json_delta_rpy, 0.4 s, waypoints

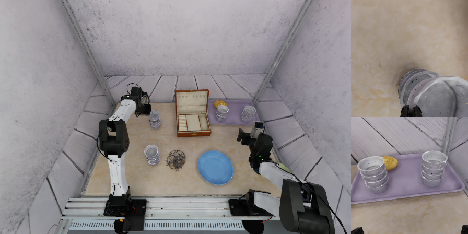R 354 -359 166, 95 -15 -28, -15 -99 0, 92. L 529 242 133, 44 -25 -86, -17 -97 20, 5. Camera -121 50 851, 65 1 -76, 0 -100 -1

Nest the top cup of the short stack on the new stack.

{"right": {"rotation": {"roll": 0.0, "pitch": 0.0, "yaw": 0.1}}, "left": {"position": {"x": -167.0, "y": -8.3, "z": 59.4}, "rotation": {"roll": 0.2, "pitch": 0.9, "yaw": -10.4}, "grip": 0.00}}
